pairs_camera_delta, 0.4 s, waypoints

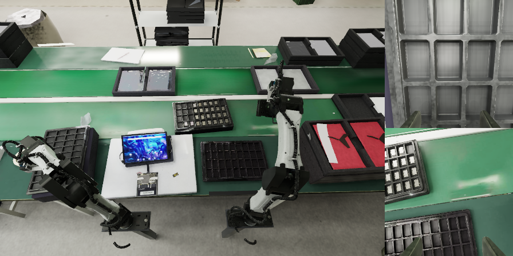R 326 -78 876, 6 0 100, 99 11 -6, 60. L -617 204 897, -29 54 79, -14 -84 52, 57. Camera 990, 1 -55 -83

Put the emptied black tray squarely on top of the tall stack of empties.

R: position x=+0 y=+0 z=+0 rotation rx=-0.1 ry=+0.0 rz=+0.0 grip=+1 | L: position x=-7 y=+2 z=+5 rotation rx=-0.4 ry=+0.1 rz=+0.0 grip=+1
